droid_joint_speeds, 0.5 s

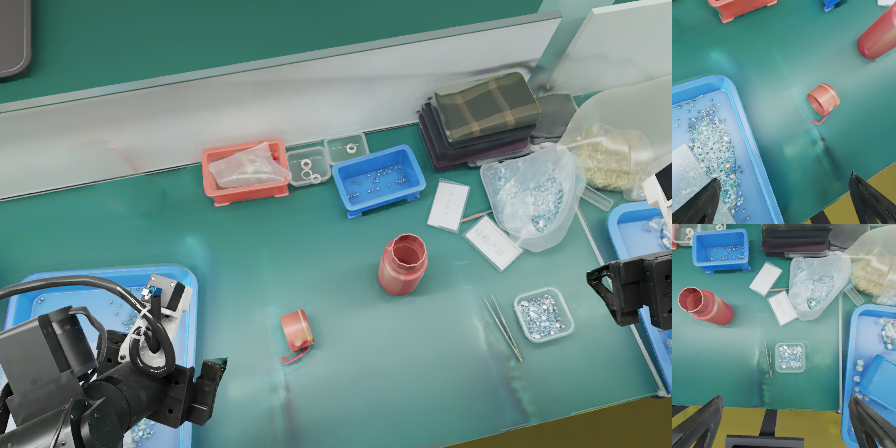R joints -12 78 100 -84 -6 -11, 279 -274 309, 48 0 -88, 1 -100 0, 92. L joints 13 80 78 -67 23 37, 312 237 213, 41 -30 -86, -48 -87 8, 92. Camera 192 77 810, 38 -8 -92, -21 -98 0

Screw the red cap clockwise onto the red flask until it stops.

[0.00, 0.00, 0.00, 0.00, 0.00, 0.00, 0.00, -0.04, 0.33, -0.23, 0.28, 0.32, 0.68, 0.00]
